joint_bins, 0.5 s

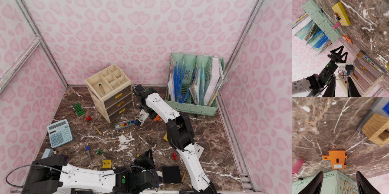R joints 33 139 128 -72 15 -108, 442 -70 81, 22 -15 -96, 65 76 3, 61. L joints -84 94 51 -3 -57 86, 175 -56 153, 87 -30 -40, -10 68 -73, 21. Camera -103 -57 912, 63 2 -77, 1 -100 -1

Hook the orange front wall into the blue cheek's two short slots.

127 130 126 132 128 127 164 128 129 128 128 128 128 58
